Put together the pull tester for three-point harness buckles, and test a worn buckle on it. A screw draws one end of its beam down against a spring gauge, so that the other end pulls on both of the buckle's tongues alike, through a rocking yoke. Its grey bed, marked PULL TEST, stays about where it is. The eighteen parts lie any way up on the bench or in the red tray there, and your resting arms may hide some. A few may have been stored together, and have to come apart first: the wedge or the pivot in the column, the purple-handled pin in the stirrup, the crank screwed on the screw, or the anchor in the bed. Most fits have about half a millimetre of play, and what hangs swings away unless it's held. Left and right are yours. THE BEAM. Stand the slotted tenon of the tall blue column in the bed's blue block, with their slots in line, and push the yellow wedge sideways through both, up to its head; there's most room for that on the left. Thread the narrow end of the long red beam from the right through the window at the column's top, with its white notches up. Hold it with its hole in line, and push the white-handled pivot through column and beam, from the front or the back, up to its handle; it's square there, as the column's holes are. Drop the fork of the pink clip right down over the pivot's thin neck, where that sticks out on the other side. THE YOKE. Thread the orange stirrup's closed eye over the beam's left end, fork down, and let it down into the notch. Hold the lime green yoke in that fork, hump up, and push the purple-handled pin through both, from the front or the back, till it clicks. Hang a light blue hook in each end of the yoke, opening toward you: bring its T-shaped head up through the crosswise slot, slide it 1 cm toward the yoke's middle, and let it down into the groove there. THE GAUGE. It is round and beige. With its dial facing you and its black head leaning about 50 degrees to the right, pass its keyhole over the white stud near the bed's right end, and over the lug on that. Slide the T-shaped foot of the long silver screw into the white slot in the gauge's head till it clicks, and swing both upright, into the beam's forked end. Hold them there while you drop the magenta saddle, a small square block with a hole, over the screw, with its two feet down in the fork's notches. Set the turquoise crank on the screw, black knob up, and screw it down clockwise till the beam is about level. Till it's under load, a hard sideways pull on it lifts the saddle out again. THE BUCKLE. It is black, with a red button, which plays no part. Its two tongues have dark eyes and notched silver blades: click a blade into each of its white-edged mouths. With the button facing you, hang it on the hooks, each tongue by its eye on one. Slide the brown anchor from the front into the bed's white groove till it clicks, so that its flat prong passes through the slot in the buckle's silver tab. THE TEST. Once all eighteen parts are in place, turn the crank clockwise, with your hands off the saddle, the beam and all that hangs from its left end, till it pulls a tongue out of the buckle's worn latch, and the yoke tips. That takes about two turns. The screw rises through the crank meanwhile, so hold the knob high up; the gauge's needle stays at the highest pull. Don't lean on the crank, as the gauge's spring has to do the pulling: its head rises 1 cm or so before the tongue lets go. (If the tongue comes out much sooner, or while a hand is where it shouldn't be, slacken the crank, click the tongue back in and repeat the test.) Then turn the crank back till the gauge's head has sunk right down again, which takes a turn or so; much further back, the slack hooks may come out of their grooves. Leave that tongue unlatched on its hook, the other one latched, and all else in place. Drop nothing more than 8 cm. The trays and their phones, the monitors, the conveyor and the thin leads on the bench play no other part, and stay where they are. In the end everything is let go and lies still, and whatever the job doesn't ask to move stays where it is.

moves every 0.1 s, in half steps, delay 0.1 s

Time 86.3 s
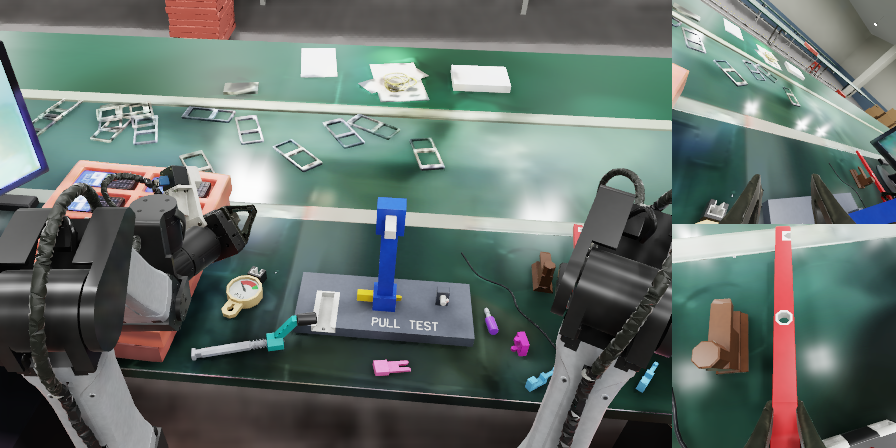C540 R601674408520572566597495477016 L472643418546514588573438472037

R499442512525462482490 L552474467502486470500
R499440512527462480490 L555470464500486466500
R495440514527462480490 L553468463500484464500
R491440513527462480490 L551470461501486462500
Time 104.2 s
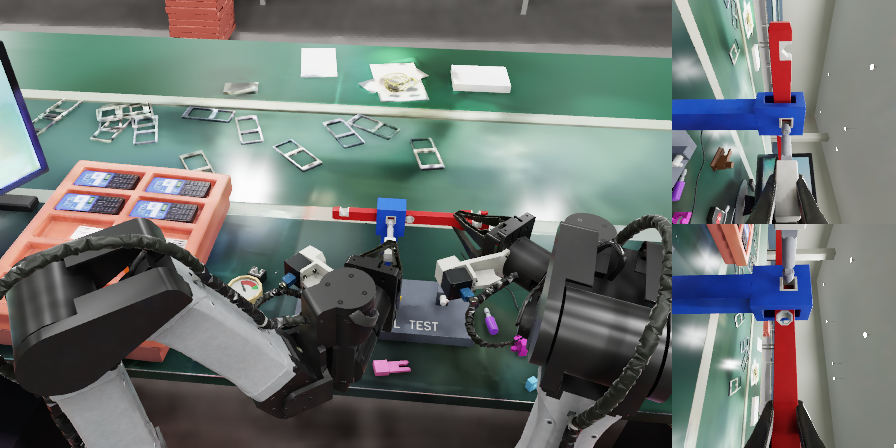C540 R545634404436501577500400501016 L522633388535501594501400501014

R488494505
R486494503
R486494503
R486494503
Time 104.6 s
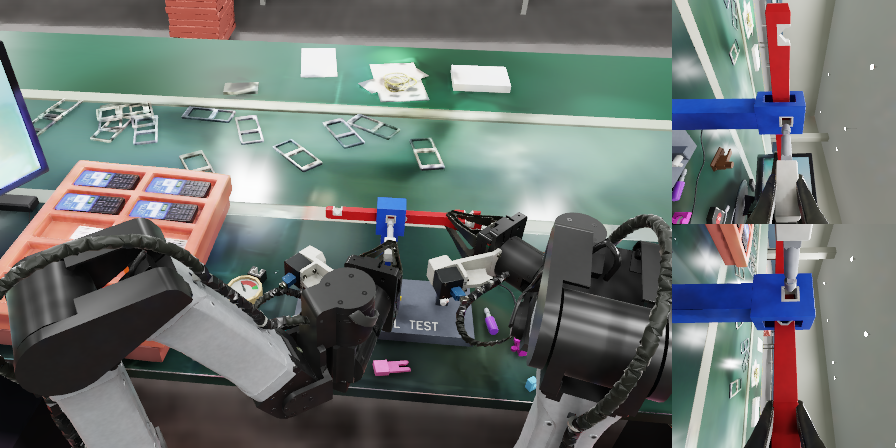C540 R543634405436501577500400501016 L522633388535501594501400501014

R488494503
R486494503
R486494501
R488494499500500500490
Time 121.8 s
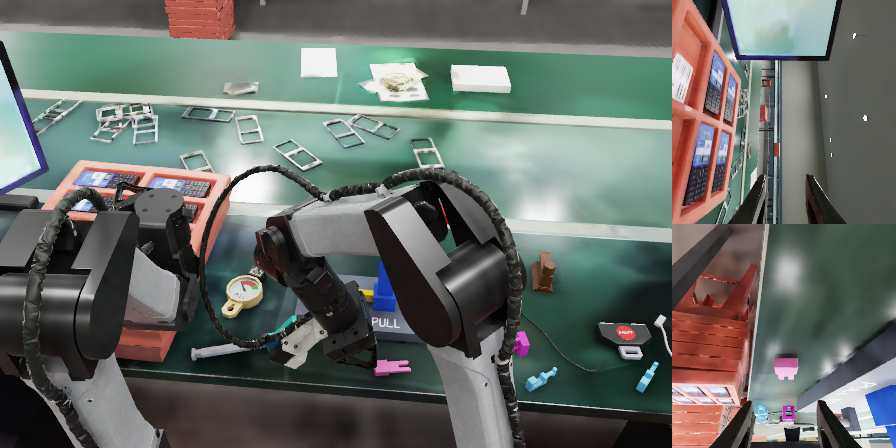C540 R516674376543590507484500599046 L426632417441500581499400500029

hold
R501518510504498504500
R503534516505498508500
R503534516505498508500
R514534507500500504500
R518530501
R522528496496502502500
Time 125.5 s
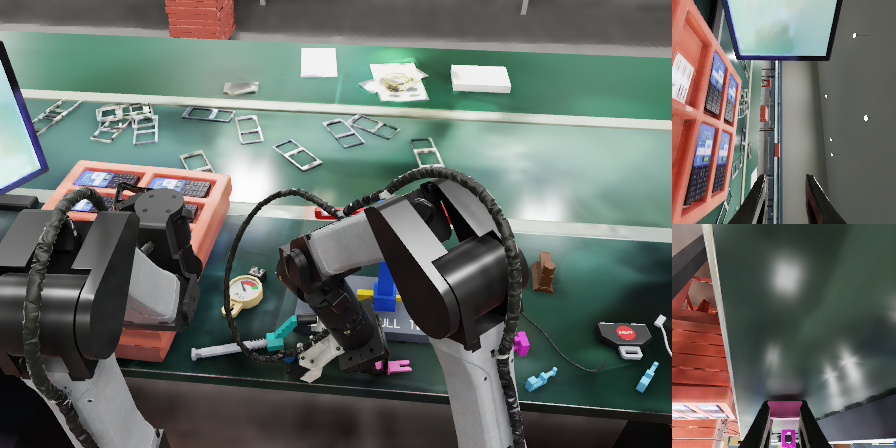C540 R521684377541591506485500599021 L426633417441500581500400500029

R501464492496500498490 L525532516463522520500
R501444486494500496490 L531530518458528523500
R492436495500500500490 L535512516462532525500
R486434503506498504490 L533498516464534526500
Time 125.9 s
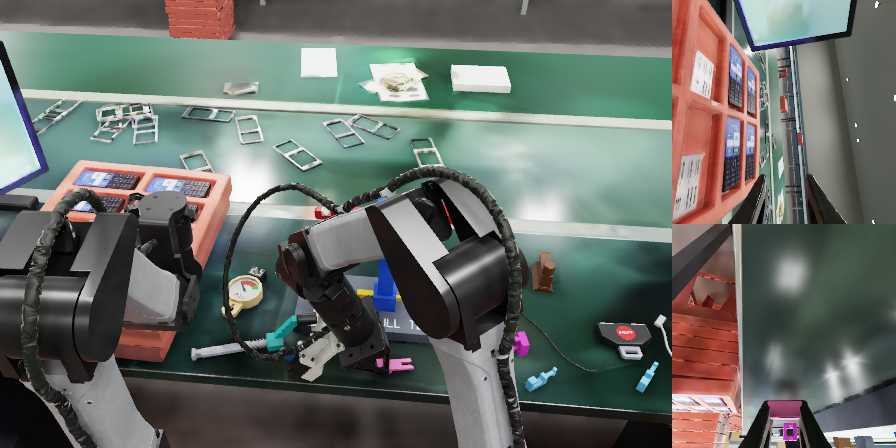C540 R521679377543590504485503599021 L430640418452514586513403523029

R478422497517510511490 L533490516468536528500
R475412490525520516490 L531486516468536528500
R473402486533526520490 L535490514470538530500
R473398490538530525490 L535492512470540530500
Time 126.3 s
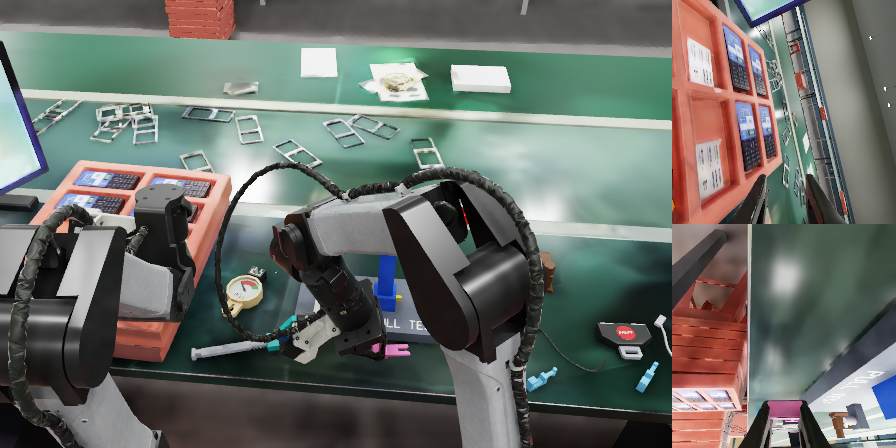C540 R518667376537592511492491599021 L435641420465524590530411535029

R474400496540530527490 L535490510472542530500
R478402501542530529490 L533488510474542530500
R481406507542528531490 L536484508476544530500
R485408509544528531490 L538482507478544531500
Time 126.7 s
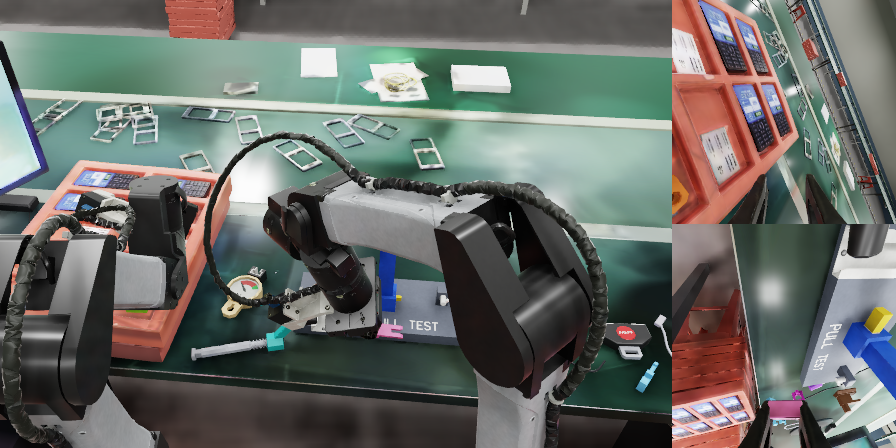C540 R516656375528593523506475597021 L439643420477533592547421540029

R489410513544530533490 L538482503480546529500
R491414515544530531490 L538480501482546529500
R494416524546532531490 L536478498484548529500
R498416528548532531490 L538476499486550529500
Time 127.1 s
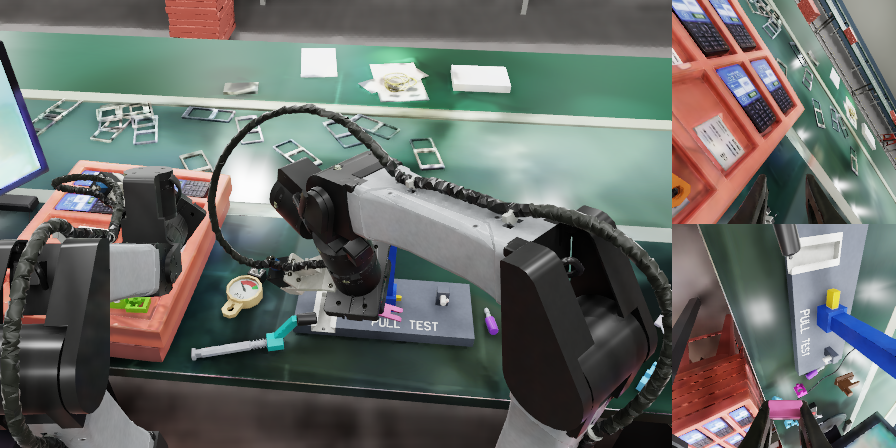C540 R516643375519591536525460588021 L444644420494544590567435536029

R500418534548534533490 L538474497490550527500
R502416536550534535490 L538474495492552526500
R505420540548536535490 L539472493494552526500
R507420543548536537490 L539468493496554526500
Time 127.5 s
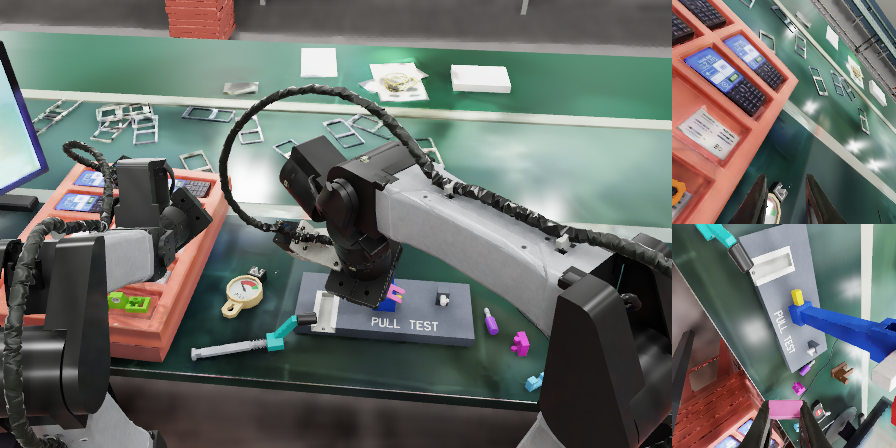C540 R516635377513587548541451577021 L449645420508551586580446525029

R509424545548538537490 L539466491498556524500
R511424547548538537490 L539468489499556522500
R511424549547538539490 L539472485501558520500
R513426551545540539490 L541474485501558520500
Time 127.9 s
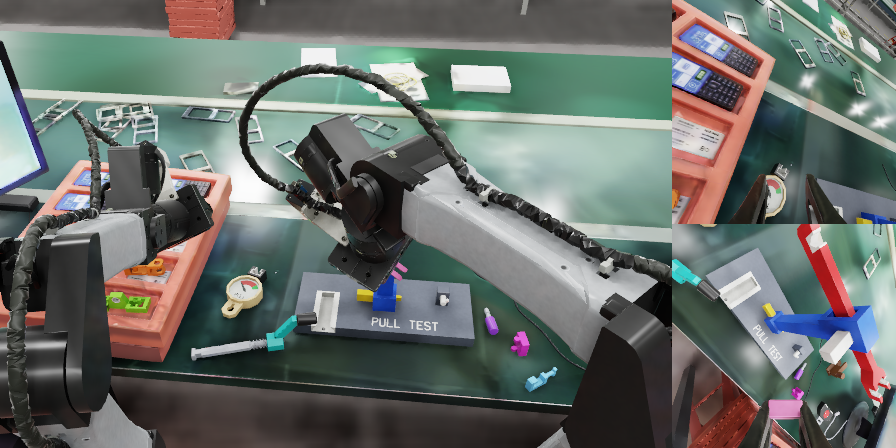C540 R517627381509580560559447561021 L454643418524555580589456504029

R514428553545540541490 L541478483503558518500
R514428553545540543490 L539478483503560516500
R512428555547540545490 L539476481507560515500
R512426555547538545490 L538474479509560513500
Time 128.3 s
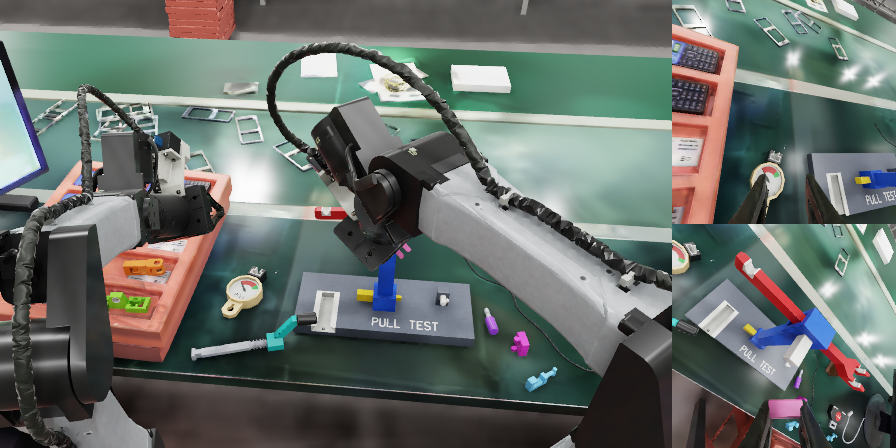C540 R520621387508571570578452540021 L459641416541558570590465476029

R512428559545538547490 L540472477511560509500
R512430561545538547490 L540470475514560507500
R510432563545538549490 L540466475516560503500
R508434565543536551490 L540462473518560501500
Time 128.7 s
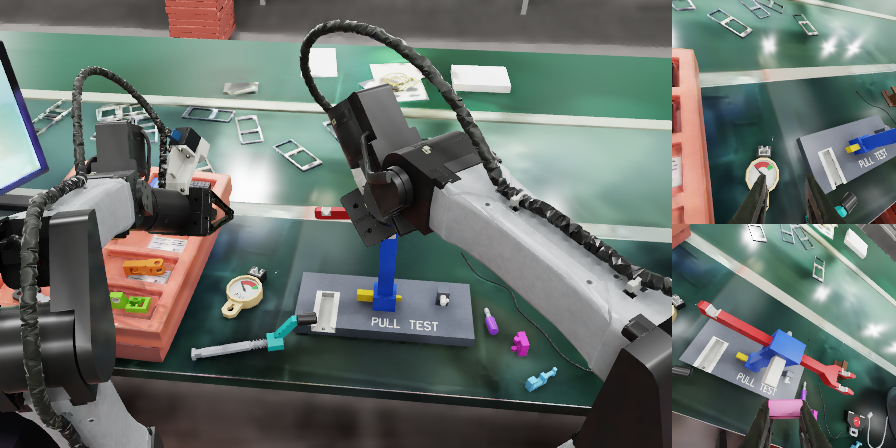C540 R522616393508563577591463521021 L464640413556557560582471451029

R505442569541536553490 L538460471520560497500
R503448572538534555490 L538458469522560496500
R497458576536532555490 L536456466525558492500
R493462578536528557490 L536454466525558490500
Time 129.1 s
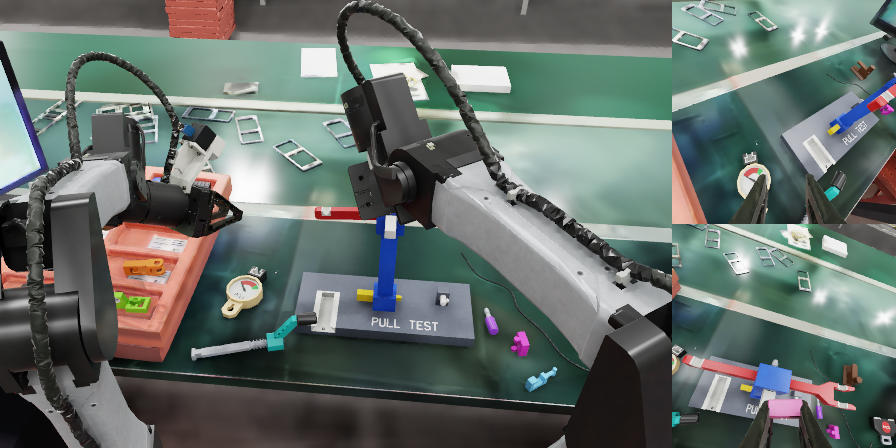C540 R523614402509557582598481502021 L469636410571553547565477428029

R497480574527524546490 L536450466527556486500
R501496568520520535490 L537448464529554482500
R500496552518514525490 L537444462530550476500
R495488538521508519490 L535442462530548472500
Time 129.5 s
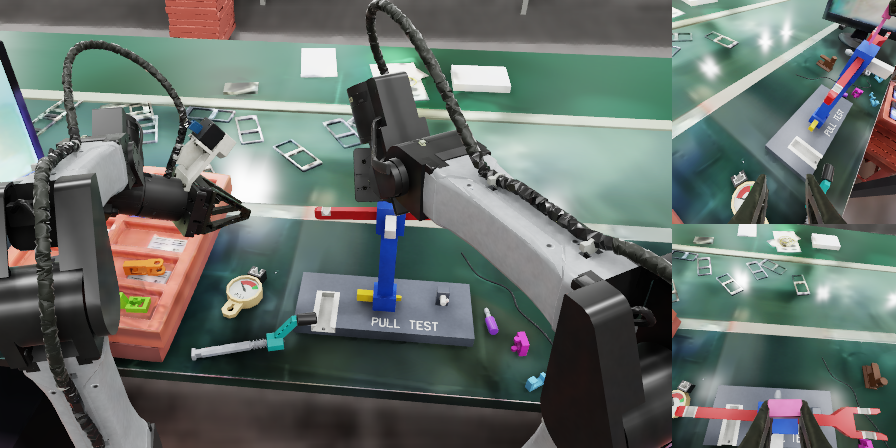C540 R524617409510556582599493493021 L473633407582545536546484413029

R493484522519504515490 L532438466530542470500
R495486516515504511490 L528440470526536470500
R497490512511502509490 L524444472522528471500
R497490510510502507490 L520450477516520475500
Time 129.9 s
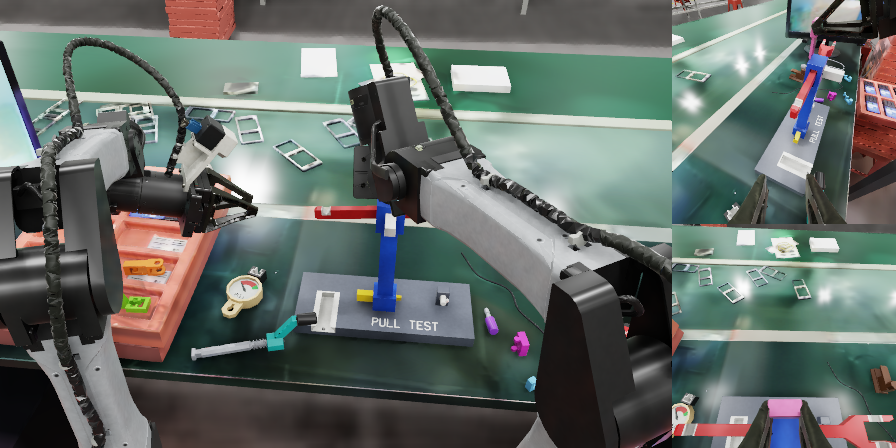C540 R523617410509553584600496492021 L476628405591533525528494404029

R497490508510502507490 L517454481512516477500
R499484510512502507490 L519456487510516475500
R497482510512502507490 L519456491510514475500
R497478512512502507490 L516464497506512476500
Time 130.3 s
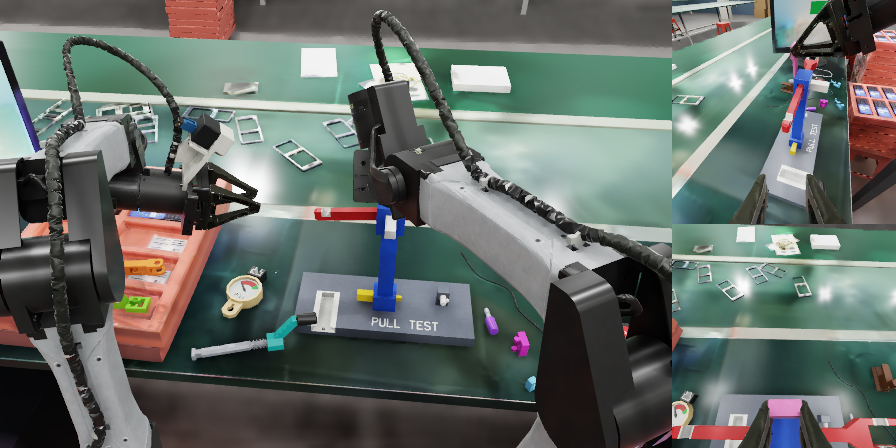C540 R523619410509554583600496492021 L478625404595525519520501402029

R499476512514504507490 L518468497501510480500
R499476512514502507490 L514470499499506482500
R499478510512502507490 L510472495497504484500
R500482506508502505490 L508470495495502486500
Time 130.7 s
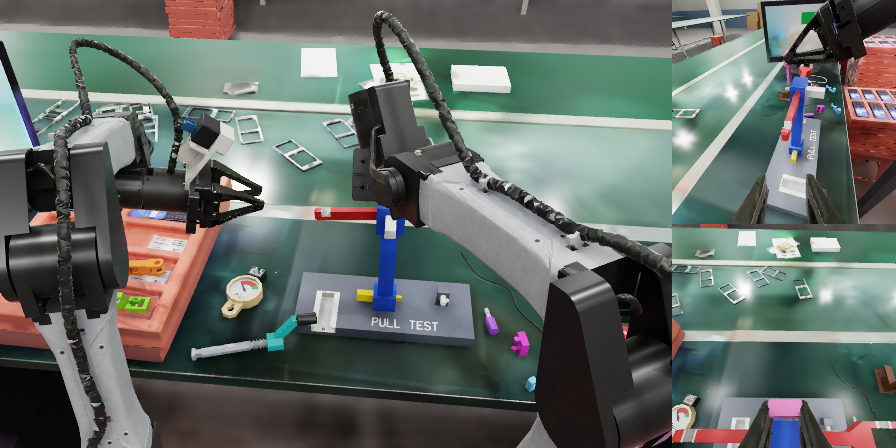C540 R523618411508552585600498491021 L479625404596522517516503401029

R502486504506502502490 L506472494493500487500
R502490500 L506474496493500487500
R502492500 L506474496493500487500
R502494498 L504476496495500490500
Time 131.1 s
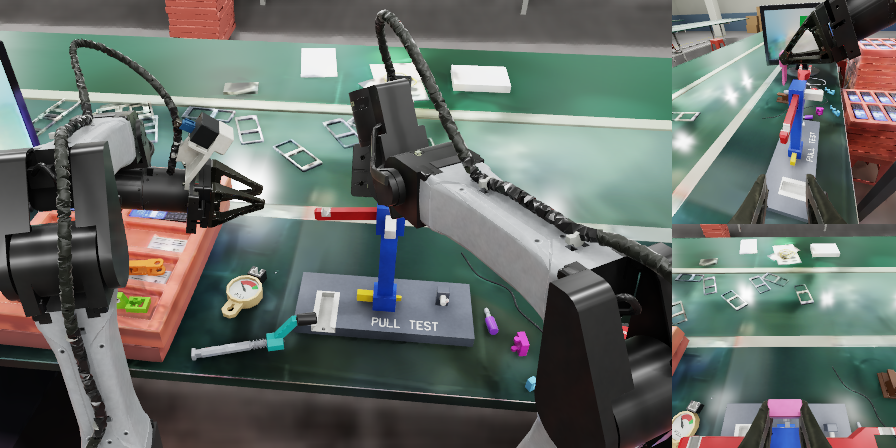C540 R523617412508550586600499491021 L480623404597520516516502401029

R504496498 L504482498494500494500
R504496498 L502492498496500496500
R504496498
R502496498
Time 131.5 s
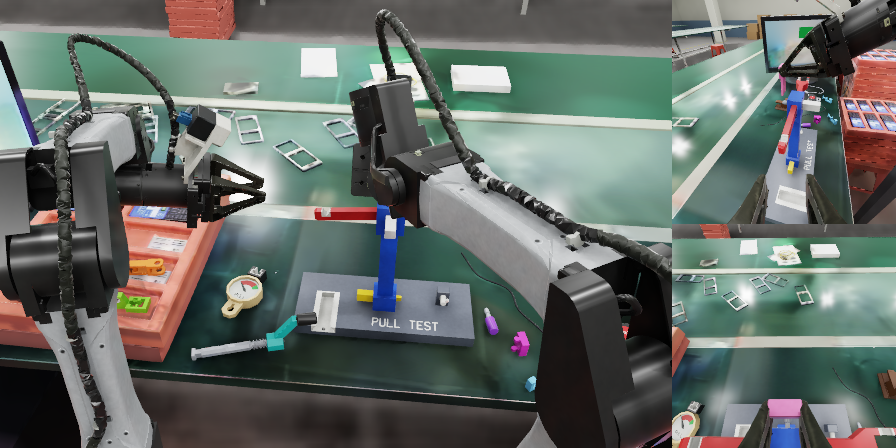C540 R523616412508550586600500491021 L480621404597517516516500401029

L498504500
L498504502
L498504502
hold
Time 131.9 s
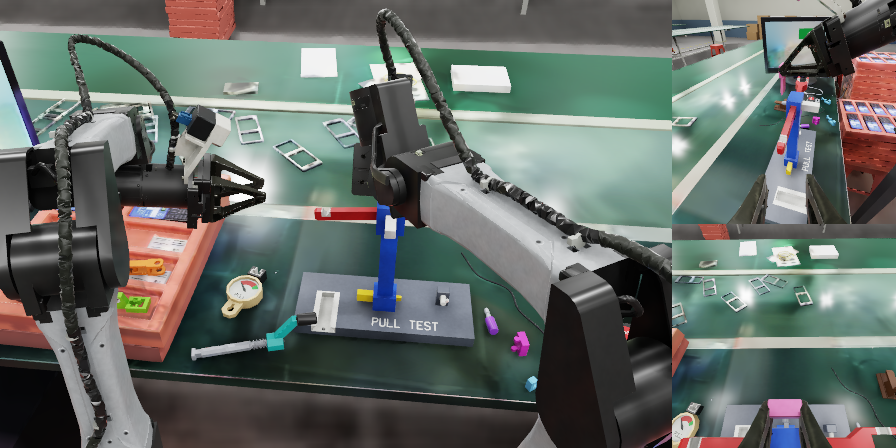C540 R523616412509550586600499490021 L480621404597516516516498401029

hold
hold
R498502496
R496504494
R497506492
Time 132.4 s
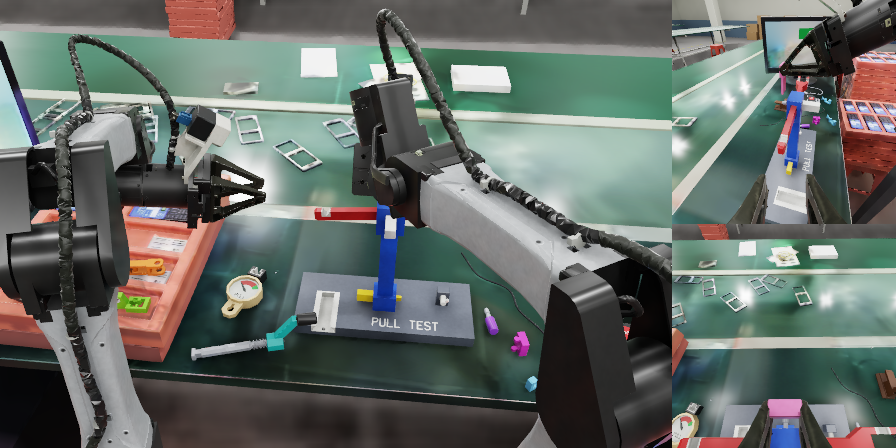C540 R523616412509550586600499490021 L480621404597516516516499401029

R497508490
R497512492
R496520494
R494524494
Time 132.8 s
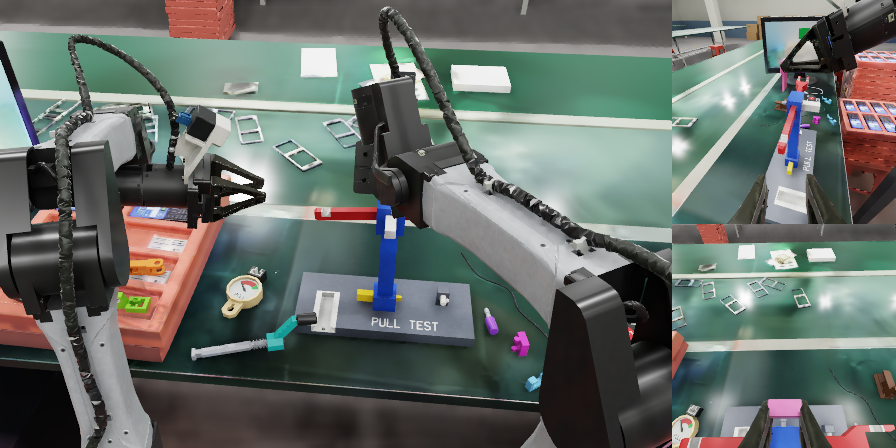C540 R524615411510549587599500489021 L480621404597516516516499401029

R494524496
R492520495
R492518497
R492518497
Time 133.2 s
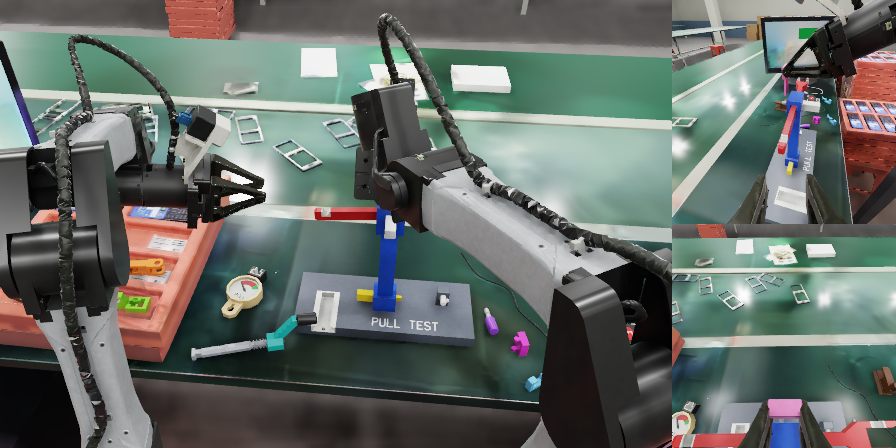C540 R524618410510550586599498489021 L480621404597516516516499401029

R492516497
R492512497
R492508497
R490506499
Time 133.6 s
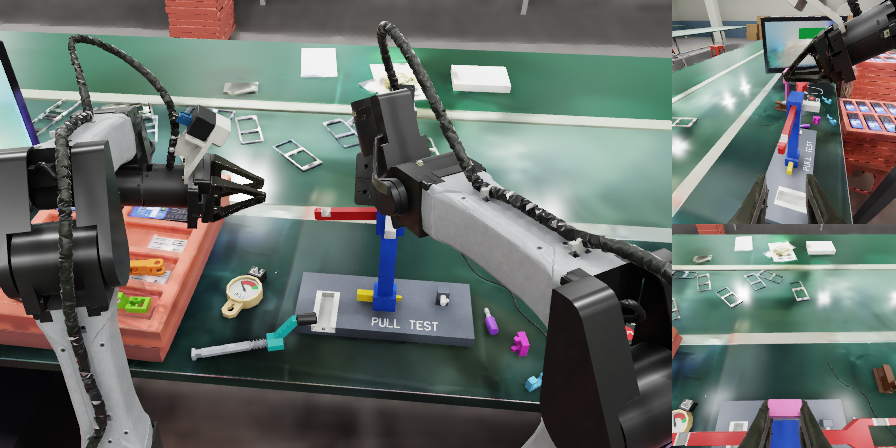C540 R524619410510551586599498489021 L480621404597516516516499401029

R490506499
R490506499
R490506499
R492506499
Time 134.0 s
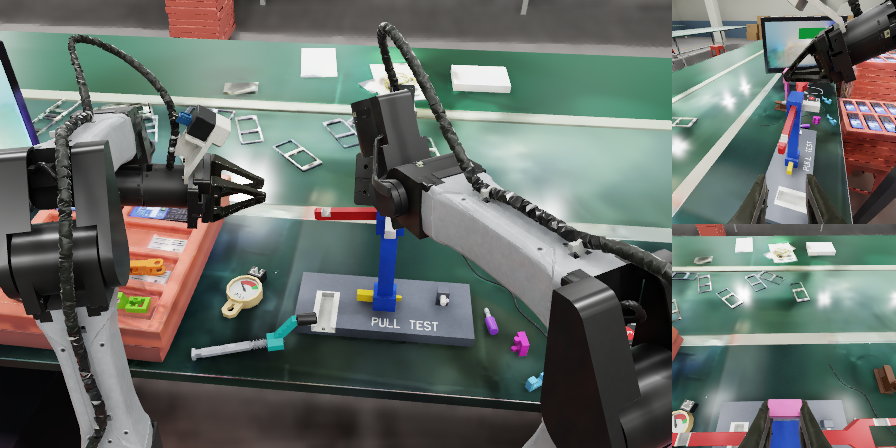C540 R524619410510550586599499490021 L480621404597517516516499401029

R494504500
hold
hold
hold
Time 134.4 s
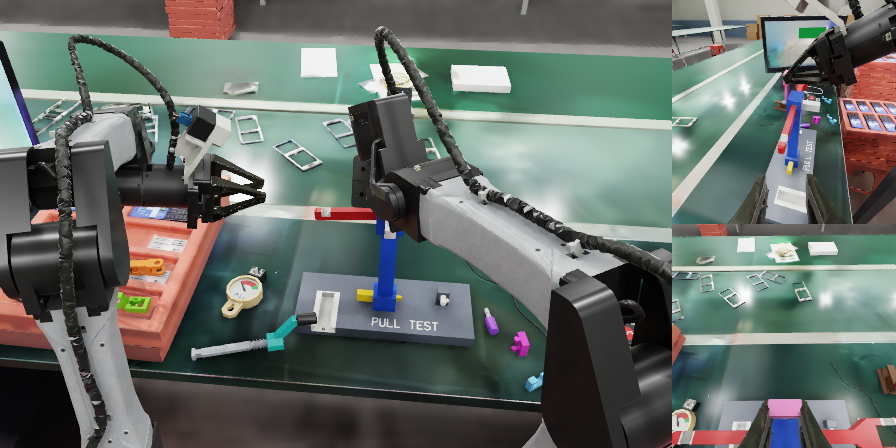C540 R523620410509550586599499490021 L480621404597517516516499401029

hold
hold
R500502496
R500504494
R500504494
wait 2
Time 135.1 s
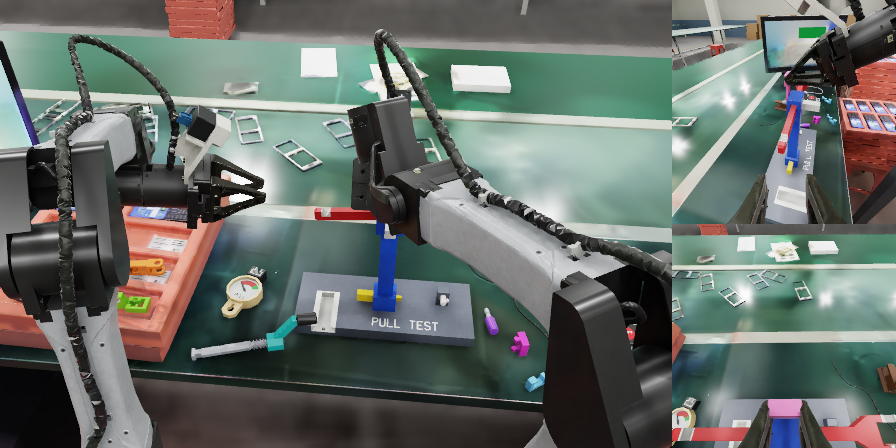C540 R523620409509550586599499490021 L480621404597517516516499401029

hold
hold
R500500500
R498502500
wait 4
R500502502
R500504500
hold
R500504500
R500502502
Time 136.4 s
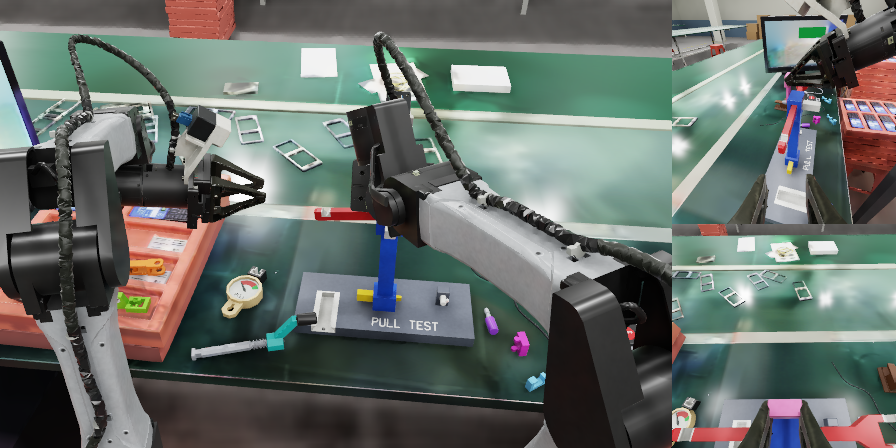C540 R523621409509550586599499490021 L480621404597517516516499401029

R500502502
R500504500
R500504500
R500506500
R500506502
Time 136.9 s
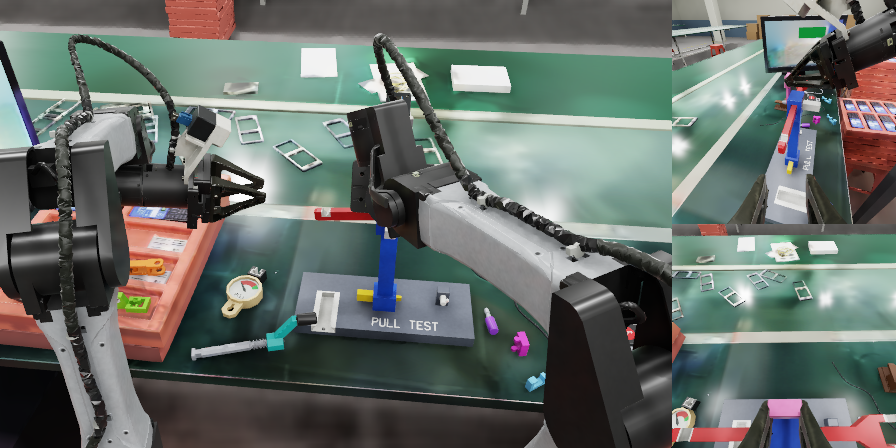C540 R523621409509550586599499490021 L480621404597517516516499401029

R500506502
R500508502
R500510500
R500510500
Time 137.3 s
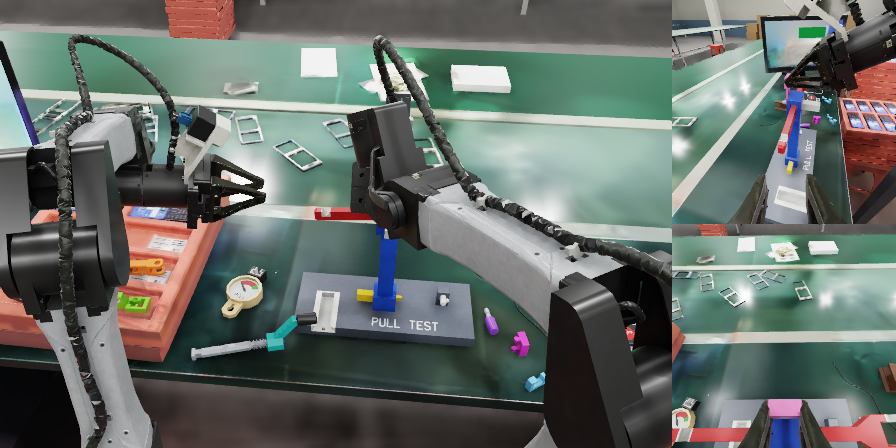C540 R523622409509550586599499490021 L480621404597517516516499401029

R500508500
R500504500
hold
hold
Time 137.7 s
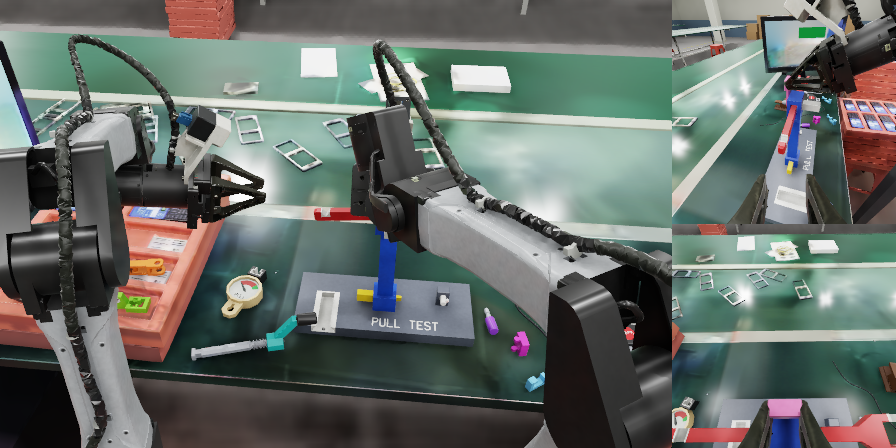C540 R523623409509550586599499490021 L480621404597517516516499401029

hold
R500506502
R500508502
R500510502
R500512502
R500514502
R500514500
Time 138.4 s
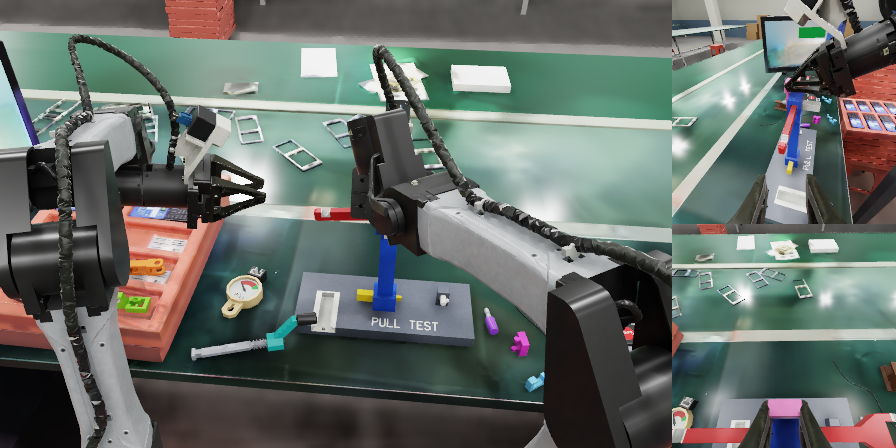C540 R523624409509550586599499490021 L480621404597517516516499401029

R500516500496498500490
R500516498
R500514498496498500490
R500518496494498498490
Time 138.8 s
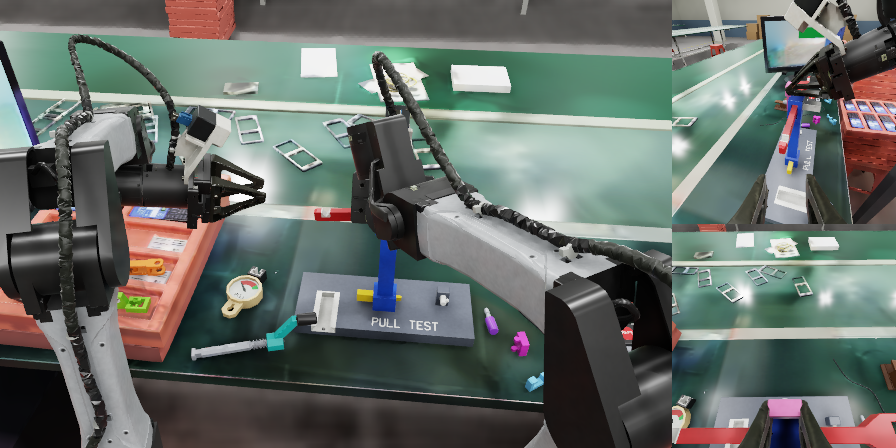C540 R523625409509550586599499490021 L480621404597517516516499401029

R500524494490498497490
R500524494490498497490
R500524494490498497490
R500524494490498497490
R500524494490498497490
R500524494490498497490
R500524494490498497490
R500524494490498497490
R500522494490498497490
R500522494490498497490
R502522494490498497490
R502522494490498497490
R500520494492498497490
R498518494492498497490
R500506498498500500490
R502494502502500500490
R502494502502502500517
R502494502502500500517
R500496502502500500515
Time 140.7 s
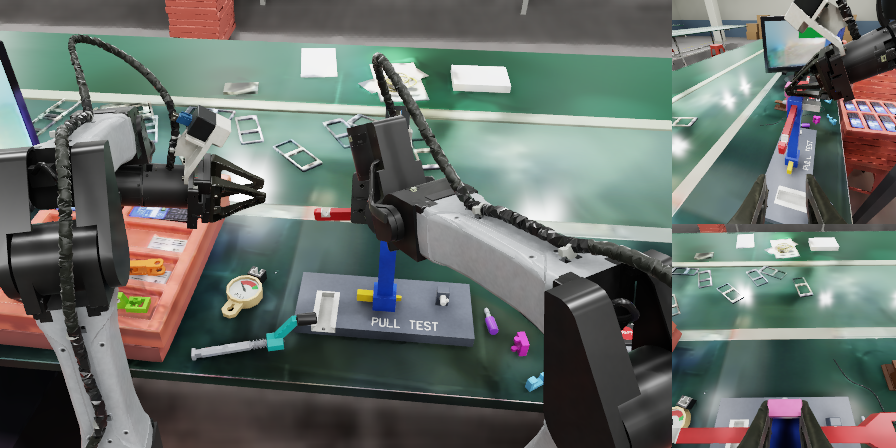C540 R523627409509551585600499490036 L480621404597517516516499401029

R502486504
R502488504
R502488504
R502488504
